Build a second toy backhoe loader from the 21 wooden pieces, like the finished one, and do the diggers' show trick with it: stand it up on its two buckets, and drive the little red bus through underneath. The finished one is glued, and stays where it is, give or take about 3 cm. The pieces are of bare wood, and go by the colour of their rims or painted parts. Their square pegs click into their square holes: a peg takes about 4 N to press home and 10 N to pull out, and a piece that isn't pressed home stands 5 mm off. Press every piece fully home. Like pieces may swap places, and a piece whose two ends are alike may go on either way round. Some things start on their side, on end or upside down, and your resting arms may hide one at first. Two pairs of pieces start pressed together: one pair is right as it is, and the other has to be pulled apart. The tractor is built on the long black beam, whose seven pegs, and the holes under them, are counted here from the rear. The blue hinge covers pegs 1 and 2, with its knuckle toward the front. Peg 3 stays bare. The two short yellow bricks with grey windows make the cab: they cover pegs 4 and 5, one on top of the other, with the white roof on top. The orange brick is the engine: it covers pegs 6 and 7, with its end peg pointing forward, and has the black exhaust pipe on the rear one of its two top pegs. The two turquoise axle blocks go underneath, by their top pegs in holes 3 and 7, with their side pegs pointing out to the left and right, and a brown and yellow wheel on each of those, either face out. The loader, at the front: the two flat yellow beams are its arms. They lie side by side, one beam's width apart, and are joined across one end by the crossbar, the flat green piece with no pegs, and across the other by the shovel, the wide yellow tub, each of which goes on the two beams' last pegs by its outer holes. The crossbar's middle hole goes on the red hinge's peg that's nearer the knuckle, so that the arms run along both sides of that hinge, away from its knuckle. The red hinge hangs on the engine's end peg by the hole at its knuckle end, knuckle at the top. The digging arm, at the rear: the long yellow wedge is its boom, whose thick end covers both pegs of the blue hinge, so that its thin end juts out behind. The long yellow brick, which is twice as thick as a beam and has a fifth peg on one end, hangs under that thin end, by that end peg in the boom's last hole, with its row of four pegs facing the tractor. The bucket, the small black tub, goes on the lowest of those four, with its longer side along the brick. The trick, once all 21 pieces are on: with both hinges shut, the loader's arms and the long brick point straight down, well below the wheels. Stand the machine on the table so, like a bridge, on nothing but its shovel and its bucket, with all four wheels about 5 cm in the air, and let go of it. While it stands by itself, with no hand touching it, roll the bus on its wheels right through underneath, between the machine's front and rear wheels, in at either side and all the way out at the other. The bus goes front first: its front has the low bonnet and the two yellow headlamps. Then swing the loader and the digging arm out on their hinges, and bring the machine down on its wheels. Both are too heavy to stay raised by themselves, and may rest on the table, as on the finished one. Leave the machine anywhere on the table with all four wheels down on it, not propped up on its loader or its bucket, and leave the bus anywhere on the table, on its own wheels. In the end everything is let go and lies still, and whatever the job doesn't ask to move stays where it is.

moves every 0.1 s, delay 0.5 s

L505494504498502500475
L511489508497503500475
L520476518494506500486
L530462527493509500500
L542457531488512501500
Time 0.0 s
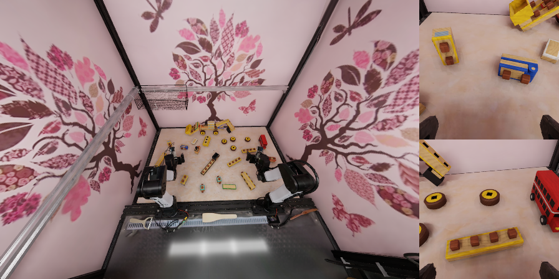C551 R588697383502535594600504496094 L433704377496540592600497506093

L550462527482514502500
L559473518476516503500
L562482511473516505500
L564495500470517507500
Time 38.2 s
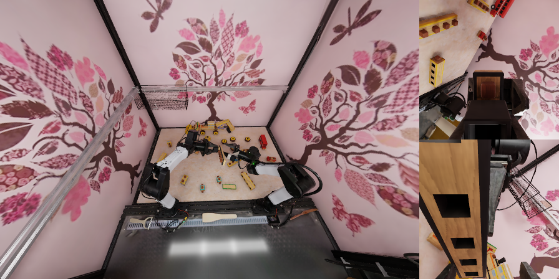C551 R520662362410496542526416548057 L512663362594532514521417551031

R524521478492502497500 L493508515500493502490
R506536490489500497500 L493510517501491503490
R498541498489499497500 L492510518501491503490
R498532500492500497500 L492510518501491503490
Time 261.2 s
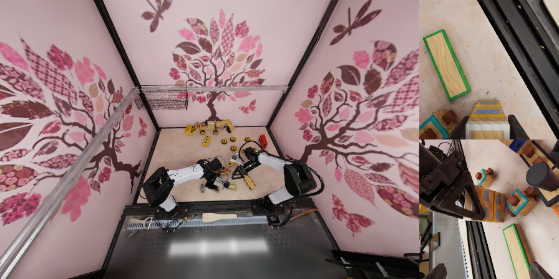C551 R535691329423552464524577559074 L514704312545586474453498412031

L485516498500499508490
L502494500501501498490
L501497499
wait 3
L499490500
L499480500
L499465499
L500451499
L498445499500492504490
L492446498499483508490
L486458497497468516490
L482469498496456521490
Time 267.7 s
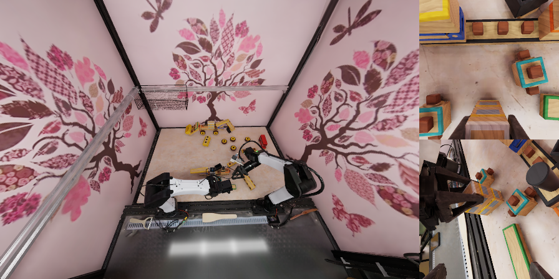C551 R535691329423552464524577559074 L505702316503587549600497500031

L494512504504499501490
L499506505504499499490
L500500505504499499490
L498498505504499499490
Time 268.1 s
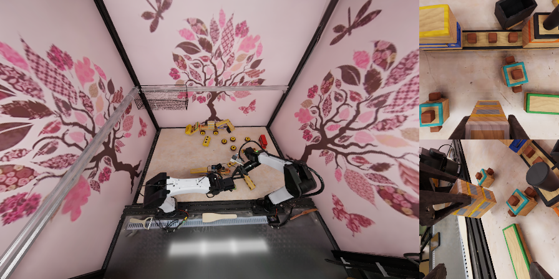C551 R535691329423552464524577559074 L506698317503587549600496500031

L498500505504499500490
L497502504504499500490
L497501504504499500490
L497501505503499500490
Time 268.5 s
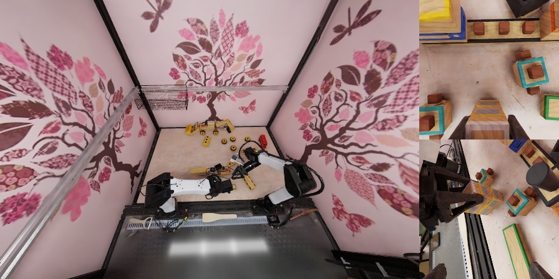C551 R535691329423552464524577559074 L505704316502587549600497500031

L497501504
L497501504
L497501504
L497501504
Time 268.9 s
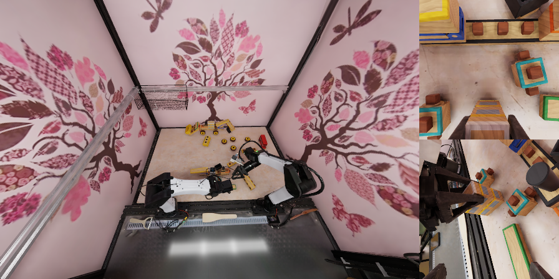C551 R535691329423552464524577559074 L505704316502587550600497500031

L497501504
L497501504
L497501504
L497501504
L497501504
L497501504
L497501504
L497501504
L497501504
L497501504
L497501504
L497501504
L497501504
L497501504
L497501504
L497501504
L497501504
L497501505503499500534
L496501506503498500534
L496501506503498500530
L495496506503499501500
L495485501
L494476497
L494463493
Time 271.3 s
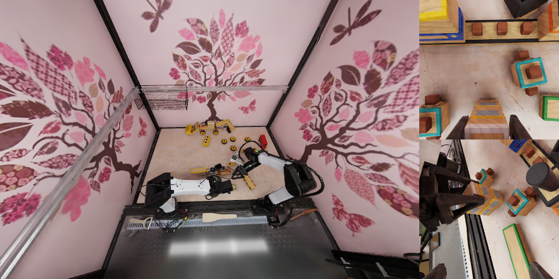C551 R535691329423552464524577559074 L505704316503586550600497500049

L495451491
L494442488502502502500
L489439487501504504500
L483448500497514514500
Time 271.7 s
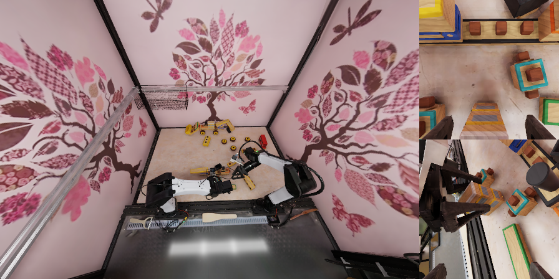C551 R535691329423552464524577559074 L505705317502586550600496501065

L477458513492524523500
L475470522487536528500
L474479527484543531500
L476490524481551529500
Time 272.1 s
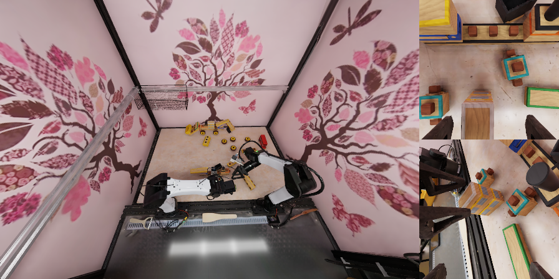C551 R535691329423552464524577559074 L508692314505587550600495500065

L478495521479555525500
L478499521479558519500
L480501522479559514500
L482505522480560508500
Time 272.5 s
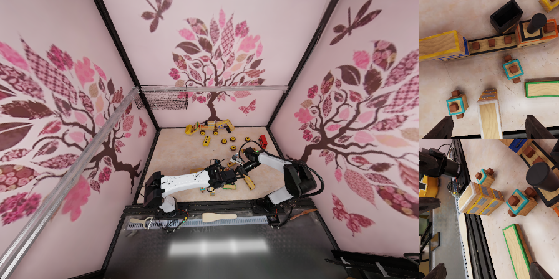C551 R535691329423552464524577559074 L506683319501591542598507482065

L484507523481561504500
L485509522484558499500
L488508521487555496500
L493510515492543494500
